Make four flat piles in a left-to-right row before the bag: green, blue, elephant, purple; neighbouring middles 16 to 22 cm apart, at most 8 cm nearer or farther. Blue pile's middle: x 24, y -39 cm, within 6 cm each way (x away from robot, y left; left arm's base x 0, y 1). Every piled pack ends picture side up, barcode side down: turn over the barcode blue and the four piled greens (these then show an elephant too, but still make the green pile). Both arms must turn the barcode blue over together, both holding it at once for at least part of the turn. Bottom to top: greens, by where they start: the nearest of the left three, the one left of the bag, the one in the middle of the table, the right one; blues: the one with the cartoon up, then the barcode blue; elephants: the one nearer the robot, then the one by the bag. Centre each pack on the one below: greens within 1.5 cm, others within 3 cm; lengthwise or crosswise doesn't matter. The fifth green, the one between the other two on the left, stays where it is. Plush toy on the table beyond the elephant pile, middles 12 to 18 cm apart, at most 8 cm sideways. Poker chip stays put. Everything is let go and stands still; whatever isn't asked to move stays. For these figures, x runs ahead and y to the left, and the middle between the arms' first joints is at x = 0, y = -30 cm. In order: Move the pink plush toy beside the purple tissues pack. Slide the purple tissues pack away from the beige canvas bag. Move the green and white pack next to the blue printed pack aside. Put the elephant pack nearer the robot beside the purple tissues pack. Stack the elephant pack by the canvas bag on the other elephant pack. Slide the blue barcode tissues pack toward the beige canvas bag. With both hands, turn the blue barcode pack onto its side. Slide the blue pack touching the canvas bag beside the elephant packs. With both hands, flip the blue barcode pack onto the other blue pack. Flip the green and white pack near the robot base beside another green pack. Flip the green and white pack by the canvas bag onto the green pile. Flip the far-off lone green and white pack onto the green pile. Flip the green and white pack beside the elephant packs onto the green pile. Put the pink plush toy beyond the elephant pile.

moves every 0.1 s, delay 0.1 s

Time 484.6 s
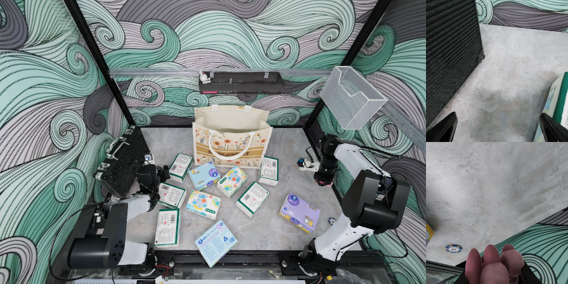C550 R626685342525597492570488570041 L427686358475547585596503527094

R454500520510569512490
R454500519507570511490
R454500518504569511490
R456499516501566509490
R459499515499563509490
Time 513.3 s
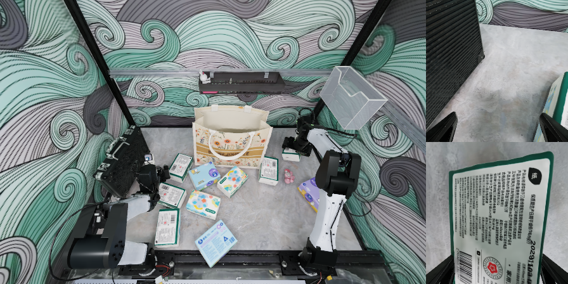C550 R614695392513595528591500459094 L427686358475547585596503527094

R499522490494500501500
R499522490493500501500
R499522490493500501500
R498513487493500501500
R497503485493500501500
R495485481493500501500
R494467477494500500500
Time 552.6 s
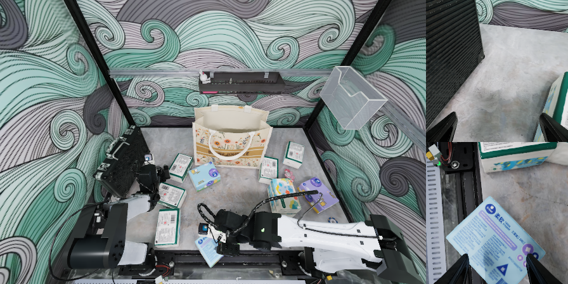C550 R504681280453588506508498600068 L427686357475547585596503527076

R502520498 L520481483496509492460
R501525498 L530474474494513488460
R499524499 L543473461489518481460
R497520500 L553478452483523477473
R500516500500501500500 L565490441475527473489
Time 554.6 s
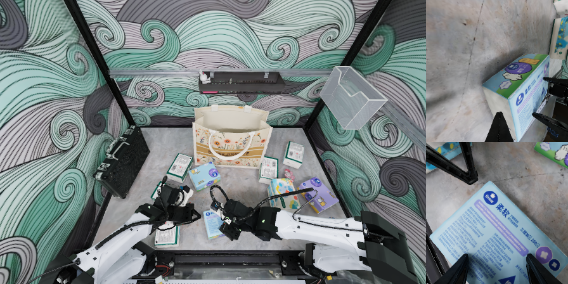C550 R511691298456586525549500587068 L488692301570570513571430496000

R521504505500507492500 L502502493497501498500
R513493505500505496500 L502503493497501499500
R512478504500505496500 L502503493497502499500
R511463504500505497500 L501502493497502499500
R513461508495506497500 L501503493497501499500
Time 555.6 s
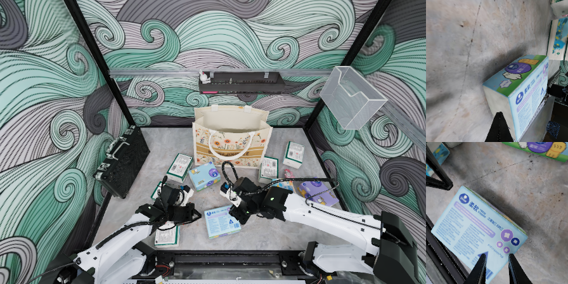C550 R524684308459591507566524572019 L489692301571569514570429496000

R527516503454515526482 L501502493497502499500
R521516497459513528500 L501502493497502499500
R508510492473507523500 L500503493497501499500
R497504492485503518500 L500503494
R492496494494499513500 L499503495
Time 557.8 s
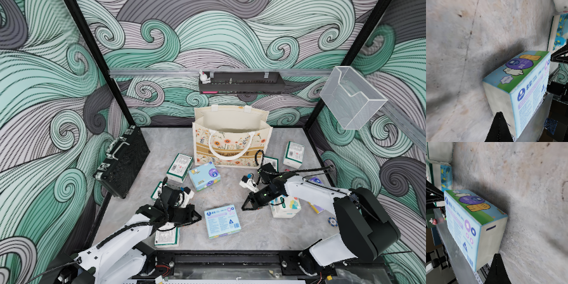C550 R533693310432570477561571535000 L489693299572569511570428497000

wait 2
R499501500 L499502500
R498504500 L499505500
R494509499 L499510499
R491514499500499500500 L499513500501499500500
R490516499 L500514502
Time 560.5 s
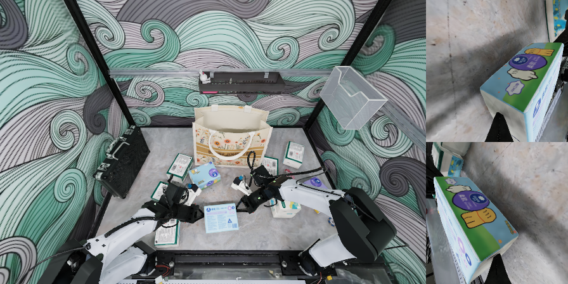C550 R525692310430569480546564562000 L491691304570570511568439459000

R486458511540475512500 L507460516540539498500
R485462511542474511500 L508466514541541498500
R485465512544473511500 L508470513541543498500
R485469513545473510500 L509475512541543497500
R485471514546473510500 L509477513542543497500
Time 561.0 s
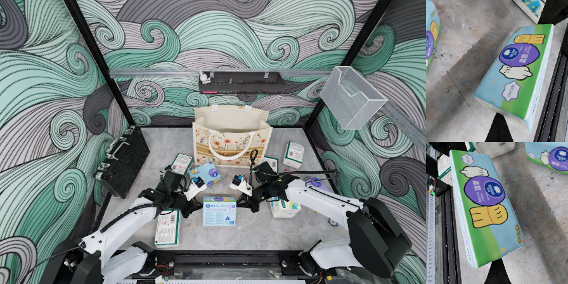C550 R524684312430570488519535592000 L490683309570570510543470415000

R485473515546474510500 L509480512541542496500
R484474516546475509500 L509481512540540496500
R484477515543476508500 L509483511537538495500
R485481513541477508500 L509485510535535495500
R486484511536480507500 L510486509531532494500
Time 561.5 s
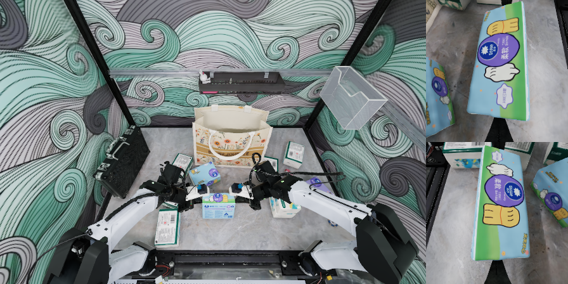C550 R522681315429570497490494599000 L489683313570571508502509400000

R487485509533481507500 L511486508528529493500
R487484507529484506500 L512485508524524493500
R487484507525487506500 L512485507520520492500
R487486505520490506500 L512486507515515492500
R487488505516493506500 L512489507511511491500
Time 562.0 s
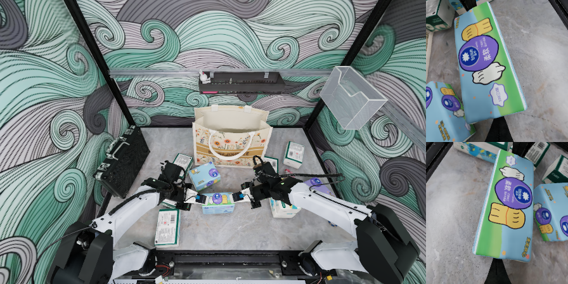C550 R522682316428570502474470592000 L489684313570571506477531408000

R487492504512495507500 L512493507508508491500
R487495504510496507500 L512496507506506491500
R487497504509497507500 L512499505504505491500
R486497504508497506500 L512500503503505491500
R486495505507497506500 L511497503503504491500
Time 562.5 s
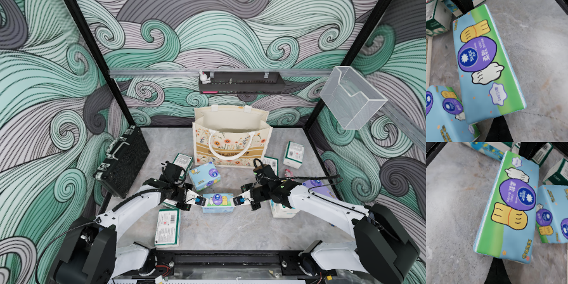C550 R522685316428569504472466590000 L489687315571571507474534410000

R486492505507497506500 L511494503503504491500
R487491504506497506500 L511492502503504492500
R487490504506497506500 L511491502502505492500
R493494504505499503500 L506494502501503494500
R499498503504500501500 L501497502501502496500
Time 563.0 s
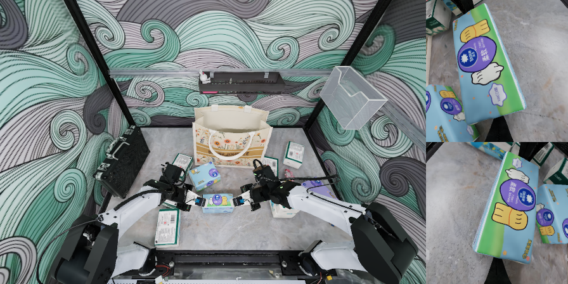C550 R522686316428569504472465589000 L489688315571570507474535410000

R509498503503501500500 L492496502500501497500
R518498503 L483496501
R520496502501502500540 L482495500498501497540
R518493500499502502540 L485494498498501497540
R509491497496502505540 L493491497495500494540
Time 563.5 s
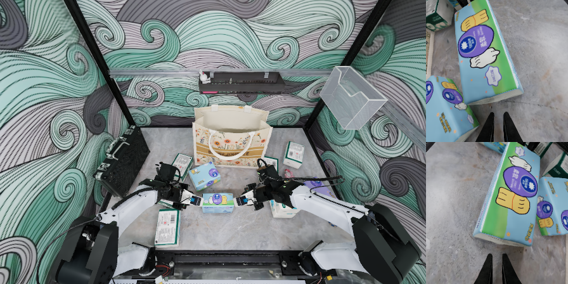C550 R527686318428569506473464589040 L483688315572569508476535409038

R504492495492503507540 L498489499492498491540
R501491495488505510540 L500487501488496488540
R500490496484508513529 L502487502485494486530
R499489497481510515512 L502487501482492484513
R498488498480510517505 L503485501480491482505
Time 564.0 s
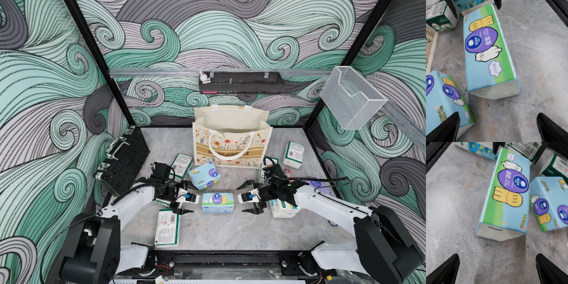C550 R529684317422562502482474595094 L482686315579562504485526405092

R497487499480510517500 L503484501479491482500
R496487499480510517500 L503485501479491482500
R496488499482508515500 L503485501482492484500
R496489500485507513500 L502485502484493485500
R497490501489505510500 L502488501488495489500
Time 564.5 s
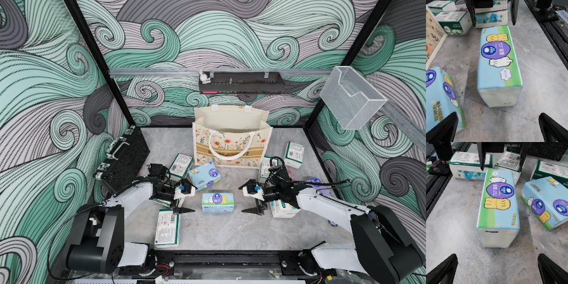C550 R529682317412548500496493600094 L483683315588548502498508400092

R497492501492504507500 L501491501490496492500
R498494501495503504500 L501493501493498494500
R499496501497502503500 L500495501494498495500
R499498501498501502500 L500496501495499496500
L500496501496499497500
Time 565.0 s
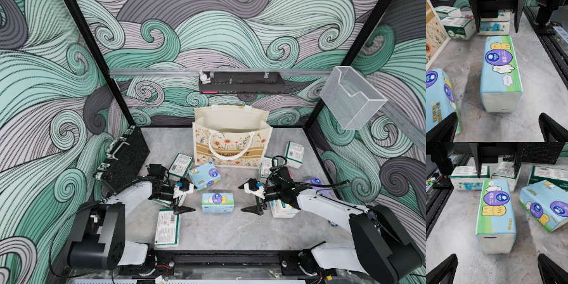C550 R528680317410544500499498600094 L483681315590543502500503400092

L500496501496499497500
L500496501497499497500
L500496501497499497500
L500496501497499497500
L500496501497499497500
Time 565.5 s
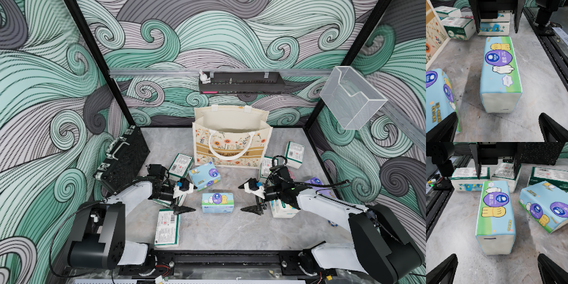C550 R528680317410543500499499600094 L483681315590543502500503400093

L500496501497499498500
L499497501497499498500
L499498502
L499498502
L500498502
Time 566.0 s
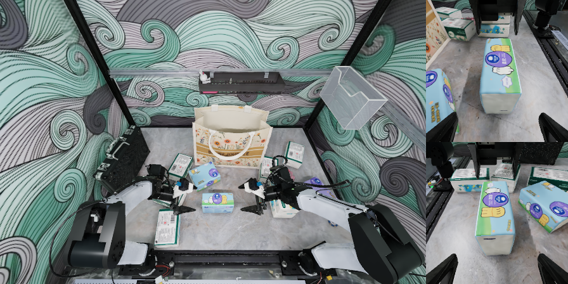C550 R528680317410543500499500600094 L483681315591542501501500400093

L500498502
L500498502
L500498502
L500498502
L500498502
L500498502
L500498502
L499499502
hold
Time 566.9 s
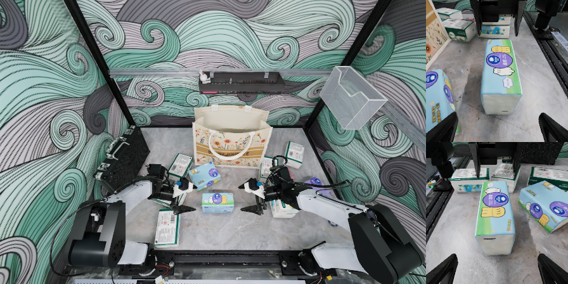C550 R528680317410543500499500600094 L483680315591541501501500400093

hold
hold
hold
hold
R497501499 L503501499
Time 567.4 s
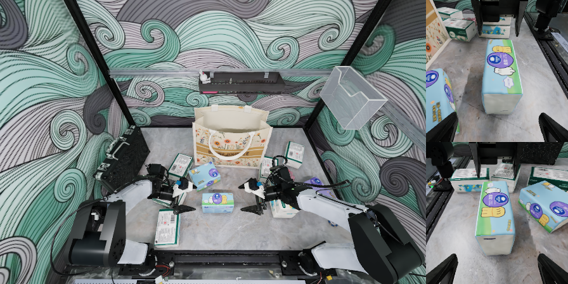C550 R528680317410543500500500600094 L483680315591541501502499400093

R494502498 L505502498
R488504498 L510505496501499500500
R483506498 L513507494
R478509500 L519509493
R477511503 L521509499
R475512506 L523511503502498501500
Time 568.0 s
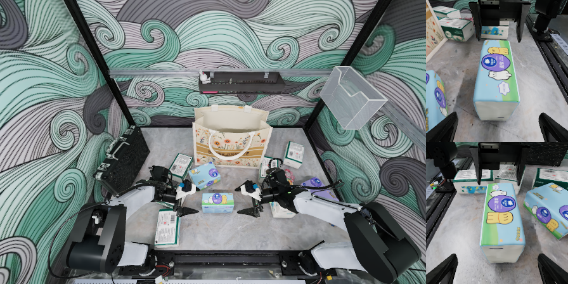C550 R523682315409542497497501600094 L488683313592540500501497400093

R474511508502503499500 L524512505502497502500
R479508508502503499500 L519511507503496502500
R484505509502503500500 L514509508503496502500
R490500510503503500460 L506508509503496502460
R493499509503503500460 L503507507502497503460
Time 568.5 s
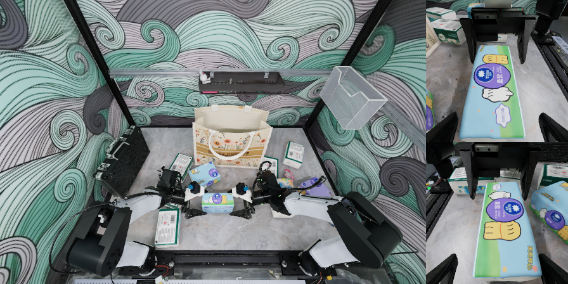C550 R517686315409542497497502600076 L495685313592539500501497400075

R494499507502503500460 L501507504502497503460
R495499506502502500460 L500507502502497503460
R495499506502502500460 L500507502502498503460
R495499506502502500460 L500506502502498503460
R495499506502502500460 L500506502502498503460
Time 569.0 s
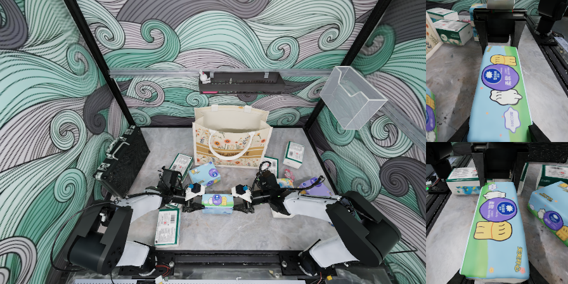C550 R517686315409542497498501600050 L495685314592538501502497400050

R495499506 L500506502502498503490
R495499506 L500506502502498503490
R495498506 L501506502502498503490
R495498506 L501506502502498503490
R495498506 L501506502502498503490
R495498506 L501506502502498503490
R495498506 L501506502502498503490
R495498506 L501505502502498503490
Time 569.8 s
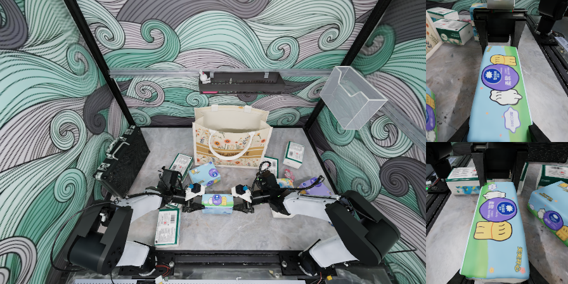C550 R516686315409542497498501600050 L495685314592539501502497400050

R496497506 L500505502502498503490
R496496505 L500504502502498503490
R497494505 L499501502502498503490
R498492505502502500490 L498499502503498503490
R498485505507502500490 L498492502508498503490
R498479506513502500490 L498486502513498503490
R498470506527502500490 L499478503528498503490
R499466507539502500490 L499473504540498503490
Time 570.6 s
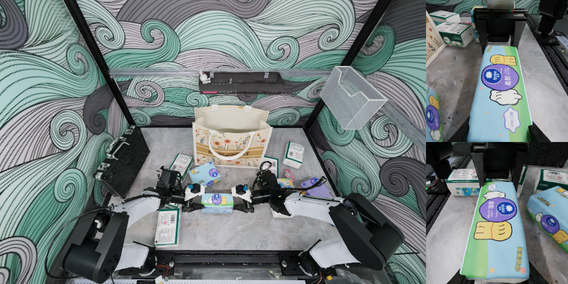C550 R516682315409542501497492600050 L495681314592539505503506400050

R500465507552503500490 L500473505552498503490
R500466510560503501490 L500473509560498503490
R500473511559503501490 L500480511560498503490
R499477513557502501490 L499484513557497502490
R499481512546502501490 L499489514547497502490
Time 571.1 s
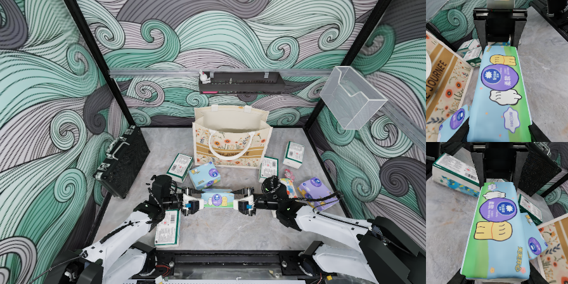C550 R516674315409533524498438578050 L495673313591531526502561421050

R499482510537501501490 L500490512538497502490
R499484508527501501490 L499491511527497502490
R499486506519500501490 L499493509520497502490
R498489504513500501533 L498495508514497501490
R498491503509500501533 L498497506510497501490
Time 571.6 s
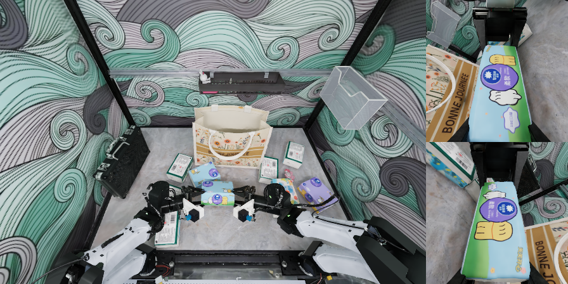C550 R516671317409526533498418558054 L495671315591523534501581441050

R498493502507500501528 L499498505507497501490
R499496502505500501500 L499495505507497500490
R500498502504500500500 L500494504507498500490
R500499501503501500500 L500494504507498500490
R501499501503500499500 L500494504507498500490
